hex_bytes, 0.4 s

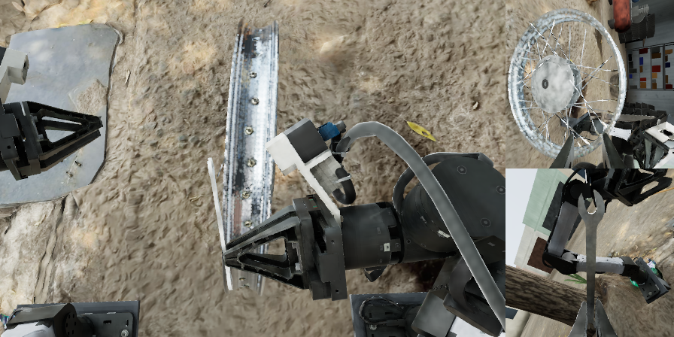R -11 340 36, -99 8 -12, 0 85 53, 7. L -195 392 189, 83 37 41, 43 -90 -5, 25. Camera 870, 1 94 33, 100 -1 0

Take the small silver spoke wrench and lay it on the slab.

93380E8C194E7EA903FFF724A0E80971376988FB88
